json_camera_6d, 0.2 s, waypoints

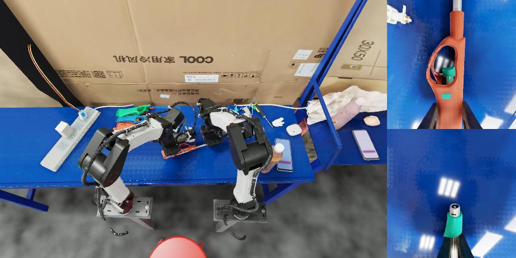R 74 64 1037, -2 49 87, 33 82 -46, 8. L -85 92 989, 16 45 88, 35 81 -48, 28. Camera 951, 2 -48 -88
{"right": {"position": [0.074, 0.064, 1.037], "rotation": [0.944, -0.274, 0.182, 0.328, 0.825, -0.460], "gripper": 0.008}, "left": {"position": [-0.085, 0.092, 0.989], "rotation": [0.925, -0.378, 0.030, 0.345, 0.808, -0.477], "gripper": 0.028}}

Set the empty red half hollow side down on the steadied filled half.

{"right": {"position": [0.074, 0.064, 1.037], "rotation": [0.944, -0.274, 0.182, 0.328, 0.825, -0.460], "gripper": 0.001}, "left": {"position": [-0.085, 0.097, 0.994], "rotation": [0.927, -0.374, 0.021, 0.339, 0.813, -0.474], "gripper": 0.024}}
